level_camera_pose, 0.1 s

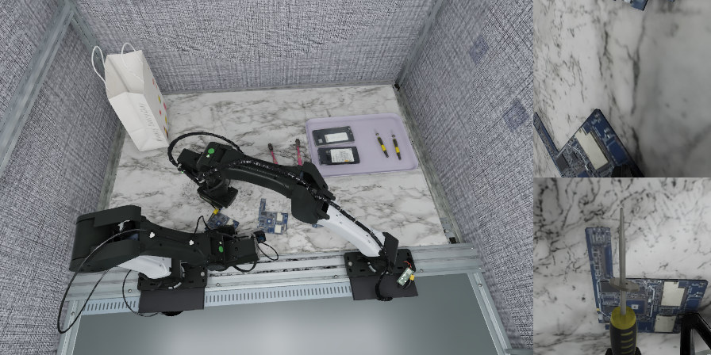R -165 825 353, -12 99 -11, 87 5 -48, 8. L -131 886 285, 1 77 64, 18 62 -76, 0. Camera 902, -2 88 48, 100 2 0
R459706338488599489587505452008 L467722321501577564518562424000

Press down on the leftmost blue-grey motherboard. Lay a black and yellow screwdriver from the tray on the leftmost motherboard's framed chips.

R457712337490599488588503453000 L466723320500579561518560422000
